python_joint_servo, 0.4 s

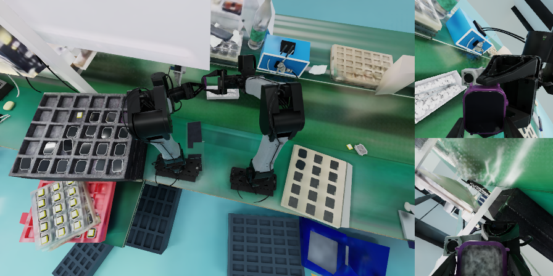R joints 17 108 65 -1 -67 100, 359 104 159, 0 96 -27, -79 -17 -59, 55. L joints 21 92 28 39 74 -28, 340 124 154, 58 -81 -12, -46 -44 77, 41. Camera -120 14 765, 34 6 -94, 17 -98 0
right.servo_j([0.300, 1.893, 1.142, -0.023, -1.170, 1.743])
right.gripper.move(0.055)
left.servo_j([0.359, 1.601, 0.497, 0.679, 1.290, -0.483])
left.gripper.move(0.041)

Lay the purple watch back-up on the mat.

right.servo_j([0.300, 1.893, 1.145, -0.029, -1.170, 1.743])
right.gripper.move(0.049)
left.servo_j([0.359, 1.606, 0.495, 0.693, 1.290, -0.485])
left.gripper.move(0.058)
